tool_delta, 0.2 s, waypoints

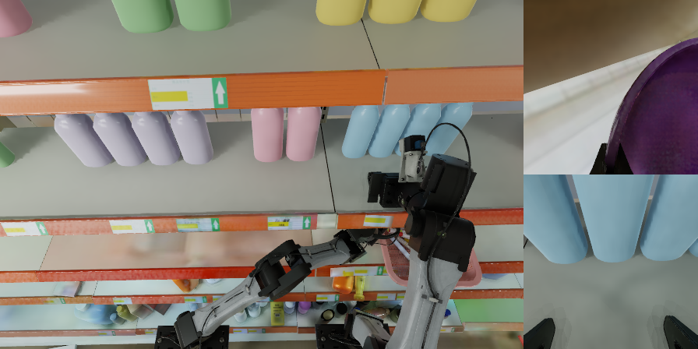R 276 579 386, -1 56 83, 100 2 0, 92. L 395 749 457, 67 -42 61, 73 46 -50, 7. Camera 984, -2 82 57, 100 3 0

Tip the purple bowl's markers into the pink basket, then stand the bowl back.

R500500500 L533499494495517515493
